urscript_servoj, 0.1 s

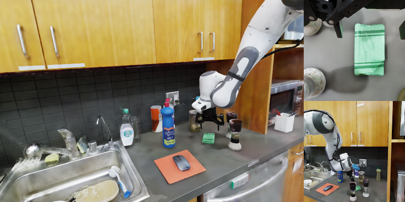R joints -6 20 4 -127 -35 155 -102, 588 -30 75, 17 -22 -96, 76 65 -1, 87. Camera -21 575 441, 90 -38 -21, -40 -91 -8
servoj([-0.0993, 0.3465, 0.0733, -2.2154, -0.6088, 2.6991, -1.7869])
rq_move(0)

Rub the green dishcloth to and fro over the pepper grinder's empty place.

servoj([-0.1082, 0.3612, 0.0919, -2.1983, -0.5839, 2.6904, -1.8134])
